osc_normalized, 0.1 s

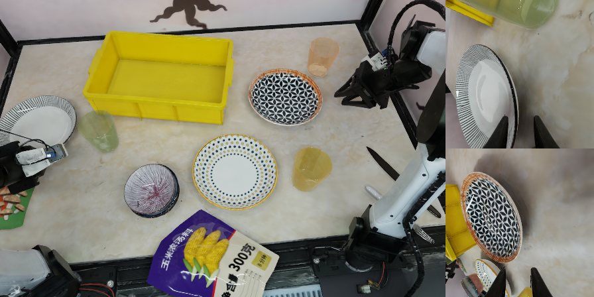R 359 -356 101, 30 52 -80, -39 -70 -61, 26. L 292 388 50, 66 -20 -73, -75 -27 -60, 26. Camera -117 -1 715, 50 -6 -86, -11 -99 0

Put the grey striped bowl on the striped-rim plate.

[0.000, 0.000, 0.000, 0.000, 0.000, 0.000, 0.43, -0.098, -0.109, 0.046, 0.017, 0.029, -0.076, 0.42]
